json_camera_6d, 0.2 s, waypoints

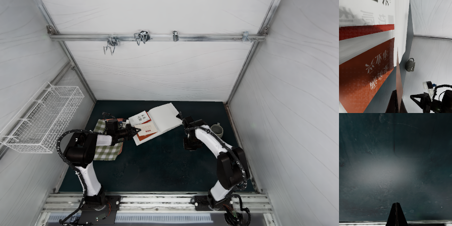R 131 222 866, 0 64 77, 100 0 0, 0. L -211 119 984, 82 -12 56, 30 -74 -60, 0. Camera 915, 0 -63 -78
{"right": {"position": [0.131, 0.222, 0.866], "rotation": [0.003, -0.771, 0.637, 1.000, 0.003, 0.000], "gripper": 0.000}, "left": {"position": [-0.211, 0.119, 0.984], "rotation": [-0.486, -0.665, 0.568, 0.304, -0.738, -0.603], "gripper": 0.000}}

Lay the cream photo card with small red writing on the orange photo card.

{"right": {"position": [0.131, 0.222, 0.866], "rotation": [0.003, -0.771, 0.637, 1.000, 0.003, 0.000], "gripper": 0.000}, "left": {"position": [-0.212, 0.119, 0.984], "rotation": [-0.487, -0.666, 0.565, 0.306, -0.736, -0.604], "gripper": 0.000}}
